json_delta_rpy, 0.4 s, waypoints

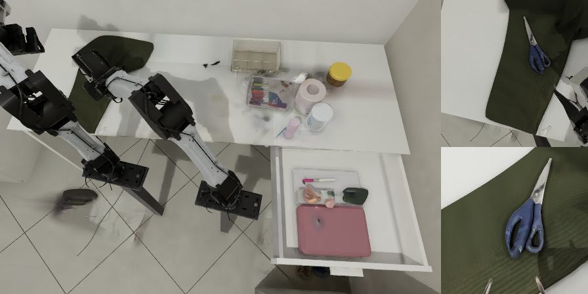R 268 349 102, 32 65 -69, 89 -46 -2, 42. L 195 439 319, 40 18 -90, 41 -91 0, 95. Camera -199 -221 877, 40 10 -91, 24 -97 0

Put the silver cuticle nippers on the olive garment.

{"right": {"position": {"x": -29.6, "y": 93.4, "z": -37.1}, "rotation": {"roll": -1.3, "pitch": -1.0, "yaw": 6.4}, "grip": 0.00}, "left": {"position": {"x": 0.1, "y": -0.3, "z": 0.2}}}
